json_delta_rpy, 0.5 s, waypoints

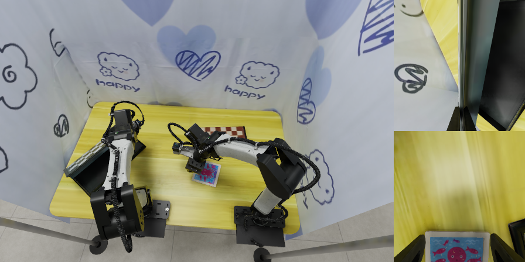R 194 55 61, 7 35 -93, 98 -21 -1, 75. L 229 389 151, 32 64 -70, -40 -58 -71, 4. Camera -185 24 889, 55 2 -83, 7 -100 2

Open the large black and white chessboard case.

{"right": {"position": {"x": -0.1, "y": -0.1, "z": -0.1}, "grip": 0.79}, "left": {"position": {"x": 16.9, "y": -30.1, "z": 22.9}, "rotation": {"roll": -19.0, "pitch": 11.6, "yaw": -20.0}, "grip": 0.00}}
